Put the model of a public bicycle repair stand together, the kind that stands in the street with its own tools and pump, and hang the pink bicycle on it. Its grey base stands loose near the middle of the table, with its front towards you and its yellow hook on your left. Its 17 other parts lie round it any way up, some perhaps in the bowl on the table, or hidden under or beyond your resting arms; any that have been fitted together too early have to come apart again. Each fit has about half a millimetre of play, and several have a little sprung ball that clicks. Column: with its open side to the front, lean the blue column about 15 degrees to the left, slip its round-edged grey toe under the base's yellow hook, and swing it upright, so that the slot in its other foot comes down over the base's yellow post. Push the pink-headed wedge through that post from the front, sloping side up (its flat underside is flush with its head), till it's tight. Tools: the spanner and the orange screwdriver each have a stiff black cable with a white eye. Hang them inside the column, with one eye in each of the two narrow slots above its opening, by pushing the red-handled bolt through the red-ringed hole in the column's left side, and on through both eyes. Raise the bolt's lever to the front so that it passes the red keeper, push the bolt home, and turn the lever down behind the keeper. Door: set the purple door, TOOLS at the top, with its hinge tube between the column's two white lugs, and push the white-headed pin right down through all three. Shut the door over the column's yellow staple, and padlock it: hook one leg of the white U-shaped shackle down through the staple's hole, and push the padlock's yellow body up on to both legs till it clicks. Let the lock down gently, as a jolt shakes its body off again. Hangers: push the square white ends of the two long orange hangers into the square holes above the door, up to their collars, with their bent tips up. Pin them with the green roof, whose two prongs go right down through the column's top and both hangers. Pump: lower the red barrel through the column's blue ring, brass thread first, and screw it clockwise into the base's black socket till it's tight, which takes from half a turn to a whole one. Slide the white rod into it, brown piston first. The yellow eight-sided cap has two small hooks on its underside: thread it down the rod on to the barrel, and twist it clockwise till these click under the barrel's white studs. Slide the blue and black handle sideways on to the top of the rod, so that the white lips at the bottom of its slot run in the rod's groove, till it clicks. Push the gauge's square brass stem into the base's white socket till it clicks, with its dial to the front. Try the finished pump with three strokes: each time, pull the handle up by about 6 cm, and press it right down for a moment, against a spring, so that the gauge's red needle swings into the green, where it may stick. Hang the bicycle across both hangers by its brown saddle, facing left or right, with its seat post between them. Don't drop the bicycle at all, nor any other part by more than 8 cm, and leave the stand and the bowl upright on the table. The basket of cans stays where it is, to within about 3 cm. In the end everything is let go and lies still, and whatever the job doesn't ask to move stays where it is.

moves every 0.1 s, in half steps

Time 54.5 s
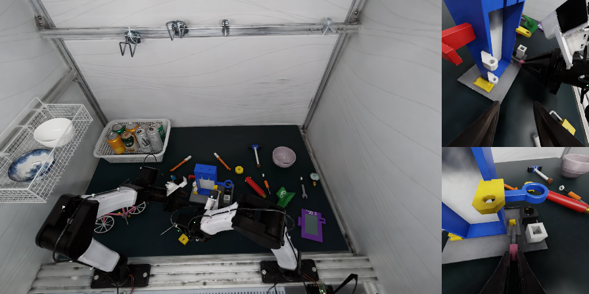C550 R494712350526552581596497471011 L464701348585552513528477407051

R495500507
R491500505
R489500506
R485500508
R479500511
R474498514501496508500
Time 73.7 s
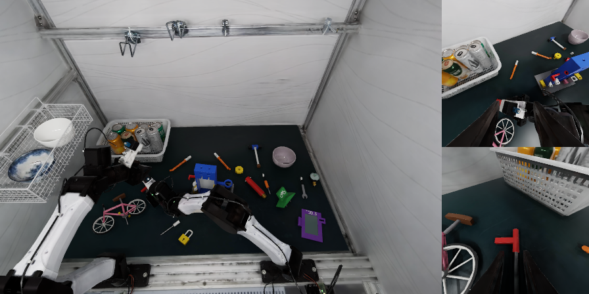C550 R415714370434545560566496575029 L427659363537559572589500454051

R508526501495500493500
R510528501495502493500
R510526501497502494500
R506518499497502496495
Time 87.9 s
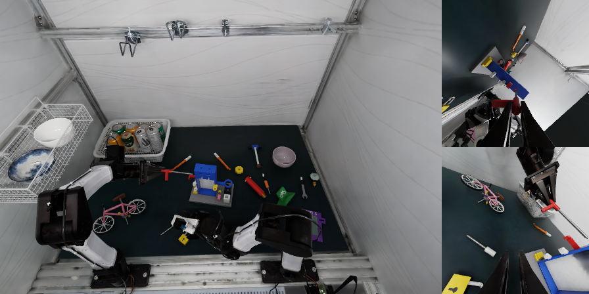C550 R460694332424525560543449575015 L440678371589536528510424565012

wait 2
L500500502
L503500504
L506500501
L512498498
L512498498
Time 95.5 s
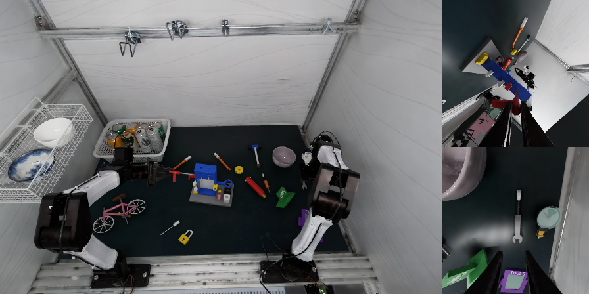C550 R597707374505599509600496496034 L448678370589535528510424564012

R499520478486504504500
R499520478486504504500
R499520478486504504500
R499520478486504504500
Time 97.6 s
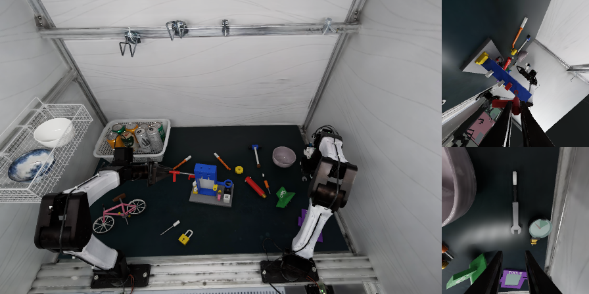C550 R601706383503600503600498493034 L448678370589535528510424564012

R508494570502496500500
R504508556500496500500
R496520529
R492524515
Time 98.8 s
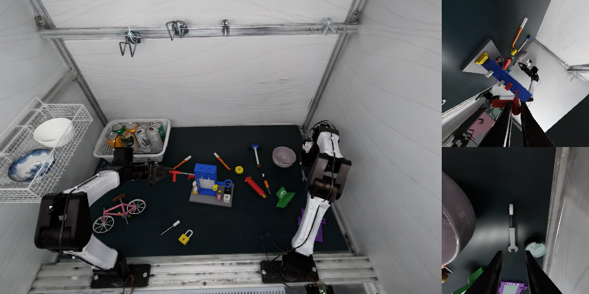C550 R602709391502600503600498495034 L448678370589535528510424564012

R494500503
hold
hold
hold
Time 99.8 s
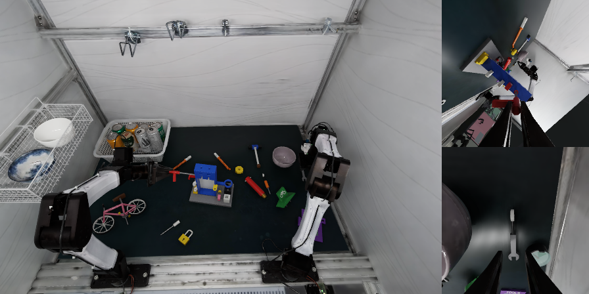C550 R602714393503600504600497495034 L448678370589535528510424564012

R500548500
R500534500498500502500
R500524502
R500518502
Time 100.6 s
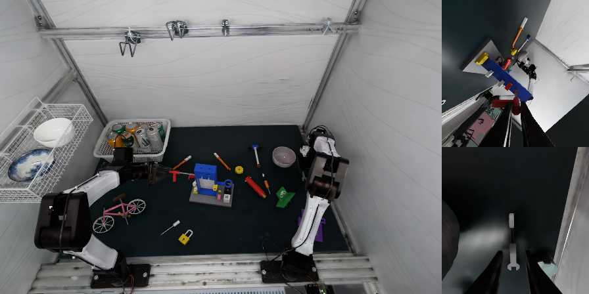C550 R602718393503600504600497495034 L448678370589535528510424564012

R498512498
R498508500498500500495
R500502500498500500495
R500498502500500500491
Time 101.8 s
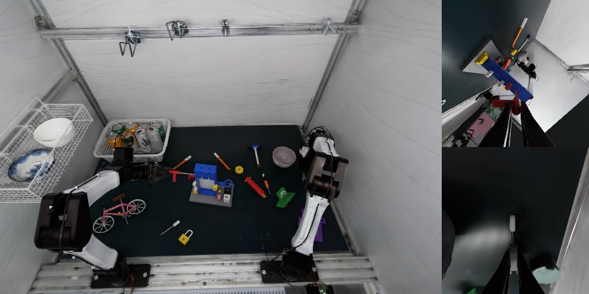C550 R602719393502600503600498495010 L448678370589535528510424564012

R500498500500500500495
R500498500500500500506
hold
hold
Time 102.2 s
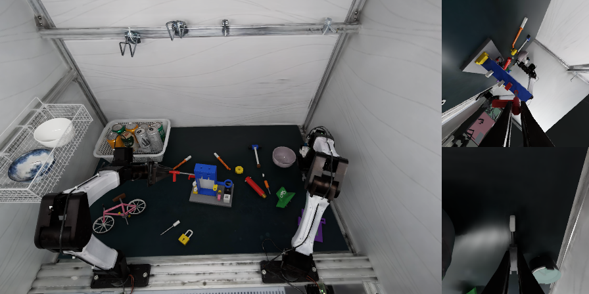C550 R602719393502600503600498495010 L448678370589535528510424564012

hold
R499494494498500498500
R501488490496498499500
R505472491497498496500
R509458495501498496500
R511442488505498491500
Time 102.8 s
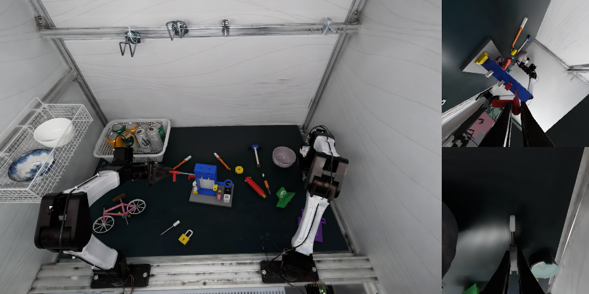C550 R602718392502600501600498495010 L448678370589535528510424564012

R509428481508498487500
R493408452510496484500
R478394426512496482500
R453392406509498481500
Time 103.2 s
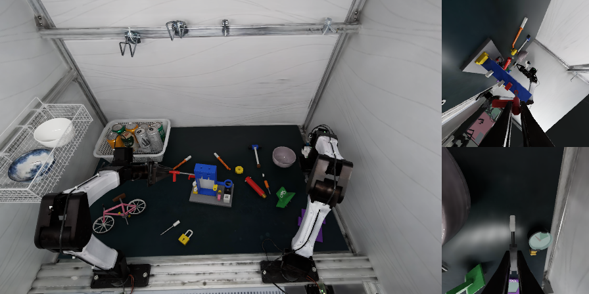C550 R601710385506600501600494495010 L448678370589535528510424564012

R434398400509498481500
R414410401510500483500
R403420398508502485500
R396428401506506487500
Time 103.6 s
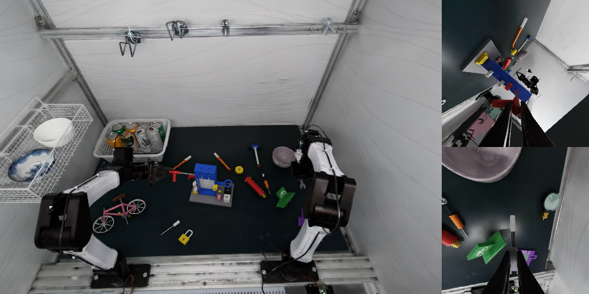C550 R584694368514599506599486498010 L448678370589535528510424564012

R390436402504508487500
R386444407505510489500
R384450407503514492500
R385454415505514493500
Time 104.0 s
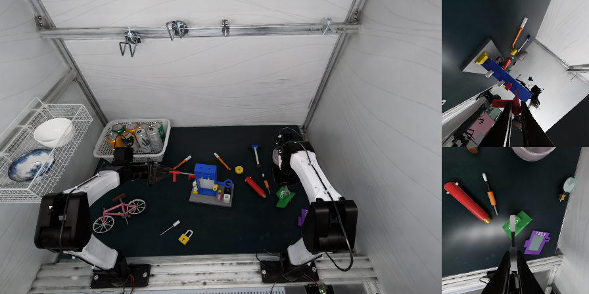C550 R565686357518598509598482501010 L448678370589535528510424564012

R384458419505516493500
R383464425505516495500
R380464434508516497500
R378460446512516498500
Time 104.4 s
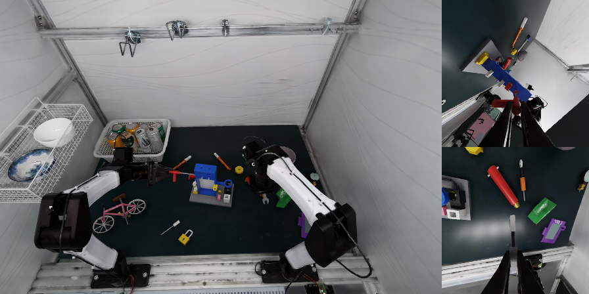C550 R538680345518598511598482503010 L448678370589535528510424564012

R375464455512516500500
R370476463510516503500
R366484468511514505500
R360488477511512509500
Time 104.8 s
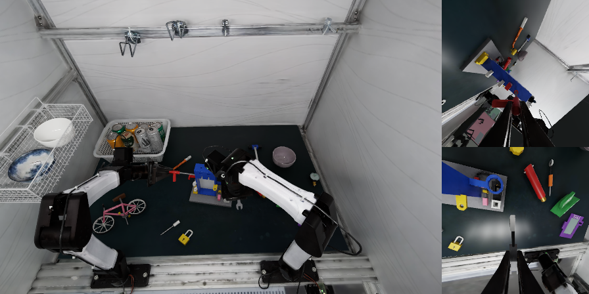C550 R512676338515598515599484504010 L448678370589535528510424564012

R354492484514510510500
R358502497514510516500
R364510507515508518500
R390520519515508520500
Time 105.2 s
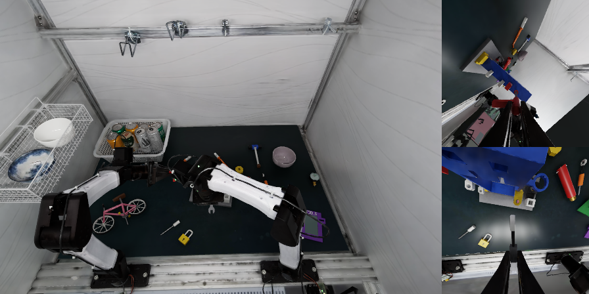C550 R488678336509598518599491503010 L448678370589535528510424564012

R407524529513506520500
R444524534512506514500
R465520539510506511500
R483510539509504509500
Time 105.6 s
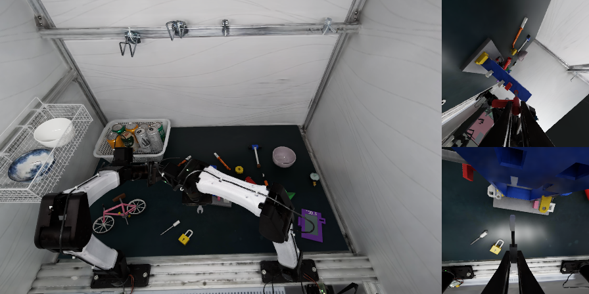C550 R479684339504598520600495501010 L448678370589535528510424564012

R493504539507504507500
R501500536507504505500
R504498532505504503500
R501498522
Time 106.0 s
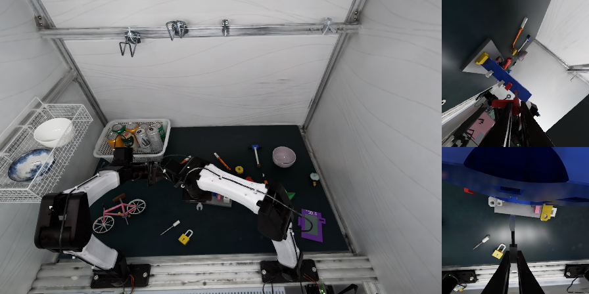C550 R479685342504598521600497499010 L448678370589535528510424564012

R498496516
R498494512
R498492512505498503500
R498492512505498503500
R498492512
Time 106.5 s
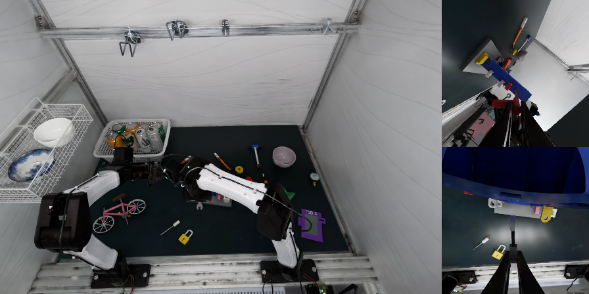C550 R479685343503598521600497499010 L448678370589535528510424564012

R500492512
R501494508
R501494506
R500494502
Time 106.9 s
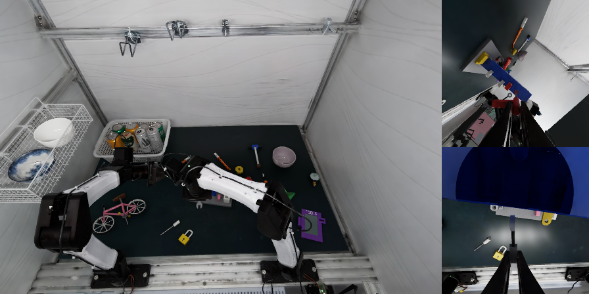C550 R478685344502598522600498499010 L448678370589535528510424564012

R502494502
R502494502
R502494500
R502494500
R502496500
R502496500
R502496500
R502496500
R502496500
R502496498
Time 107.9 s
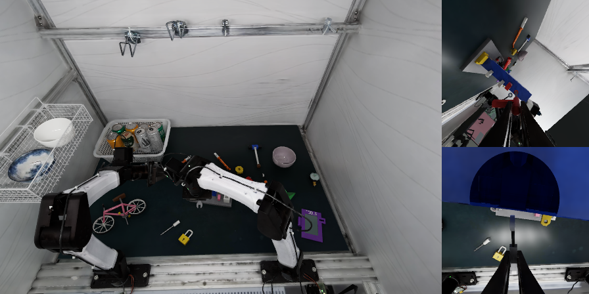C550 R479685344502597523600498499010 L448678370589535528510424564012

hold
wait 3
R500504500
R501502506502500498500
R502502514504500497500
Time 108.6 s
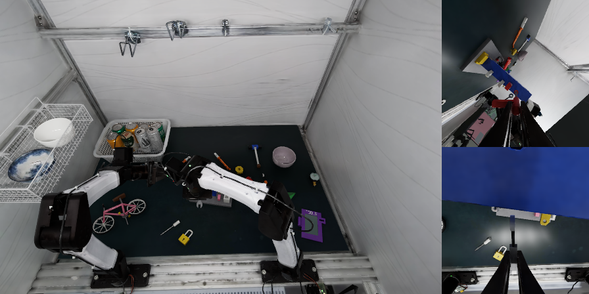C550 R479684344502597524600498499010 L448678370589535528510424564012

R502502516
R500502516
R500502514
R497502510
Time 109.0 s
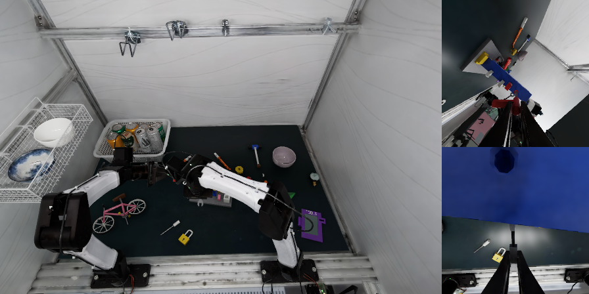C550 R480684346503597524600497499010 L448678370589535528510424564012

R497502508
R501502508
R503502508
R505502505
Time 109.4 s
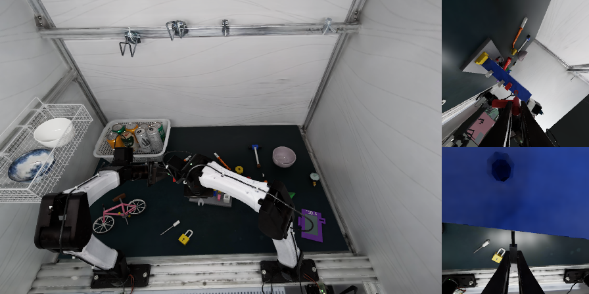C550 R480684346503597524600497499010 L448678370589535528510424564012

R505502503
R508504503500502500500
R508504503500506500500
R510504503500510498500
R505502503500516498500
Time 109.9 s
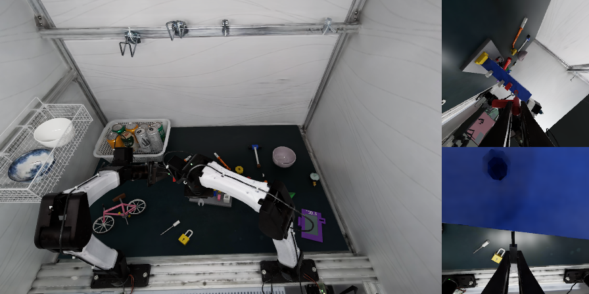C550 R480684346503597524600497498010 L448678370589535528510424564012

R498502502500520498500
R487502506500520500500
R477508509500518500500
R481516511499514496500
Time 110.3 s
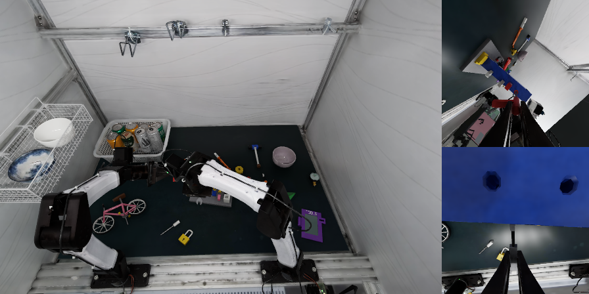C550 R479682346503597524599499490010 L448678370589535528510424564012

R485518508501508496500
R491518507501506496500
R491518507
R493518509
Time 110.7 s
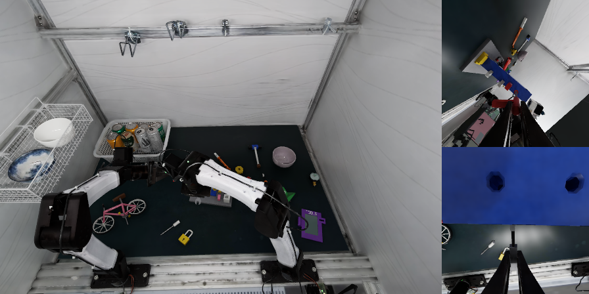C550 R478682346504597524599499488010 L448678370589535528510424564012

R493518507
R495516507
R497510506
R499504504
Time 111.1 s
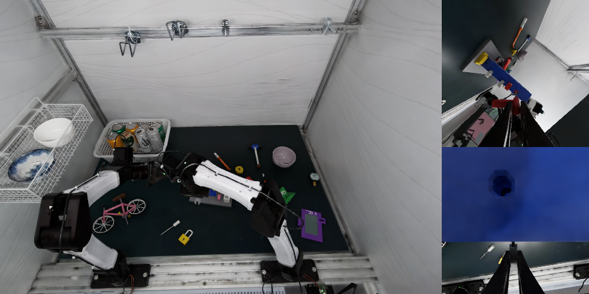C550 R478684348507597525599497486010 L448678370589535528510424564012

hold
R499498496
R499498496
R499500496
R499500496
R499500496
R499500496
R499500496
R499500496
R499500496
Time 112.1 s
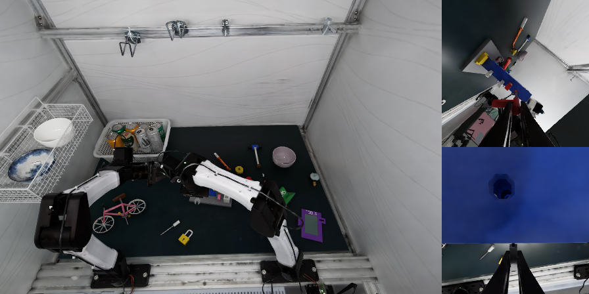C550 R478684348507597525599497486010 L448678370589535528510424564012

hold
hold
hold
hold
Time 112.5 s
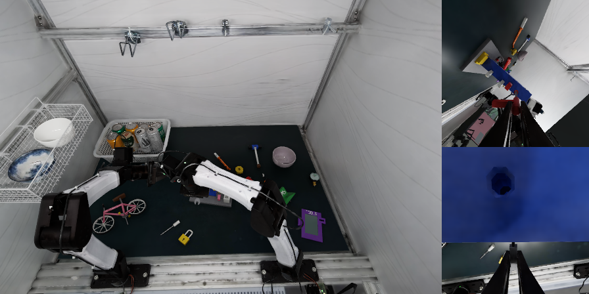C550 R477684347506597524599497486010 L448678370589535528510424564012

hold
R503498504
R503498508
R504498516
R503498522500502502500
R503498522
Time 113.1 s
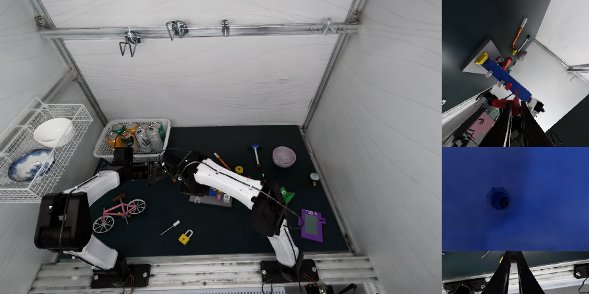C550 R478684348505597523599498486010 L448678370589535528510424564012

R503502520
R502502518
R502502516
R504502512
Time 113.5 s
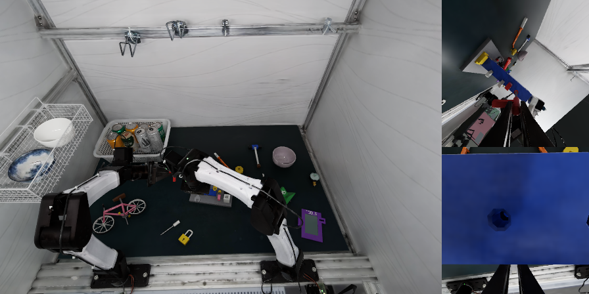C550 R478684350504597522599499485010 L448678370589535528510424564012

R503502510503500495500
R503502510503502495500
R503502510503502495500
R503502510
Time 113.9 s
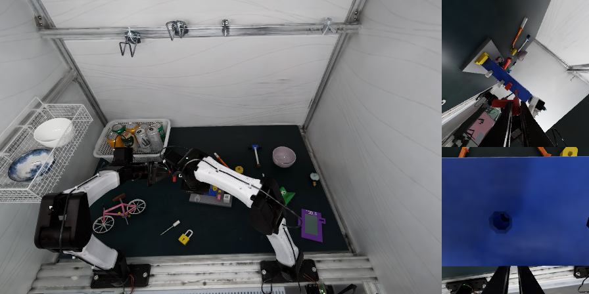C550 R478683350505597522599499485010 L448678370589535528510424564012

R503502508
R503502506
R503502504
hold
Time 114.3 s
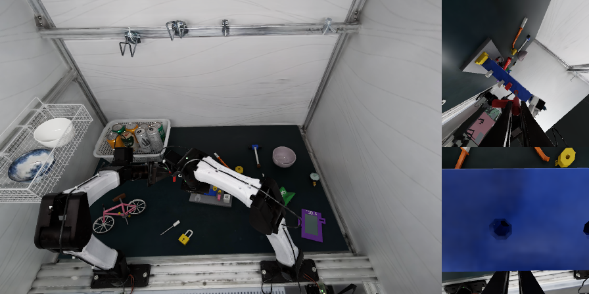C550 R478684351506597523599498485010 L448678370589535528510424564012

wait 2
R500500502502500500500
R501500504504500499500
R503500504
R503500504
R503500504 L503500504
R503500504 L503498506
L509498505500498502500
L515498504
L521498503
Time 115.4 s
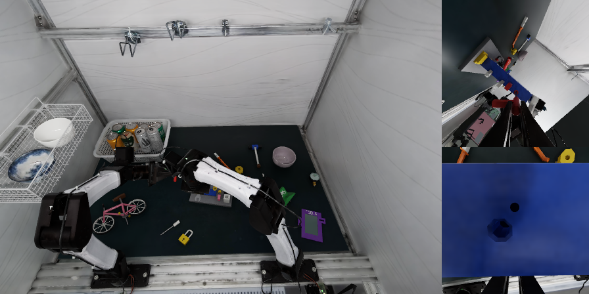C550 R478684351506597524599497485010 L449678370589535527510424565012

R500496502 L518498502
R500496500 L518500500
R500496498 L522500497
R498496498 L525502494
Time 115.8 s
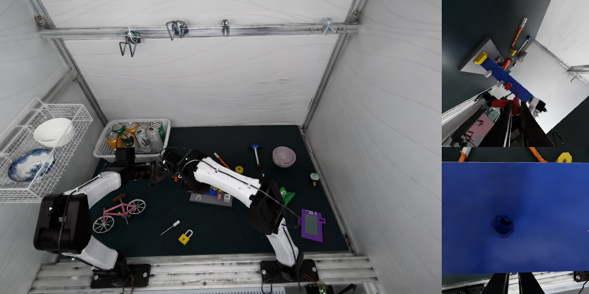C550 R479684351507596526599497485010 L450678370589536529510424564012

R498496498 L524502495
R500500500500500500500 L500500500
L500500500500500500500
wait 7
L499502496498502500500
L497504494496504501500
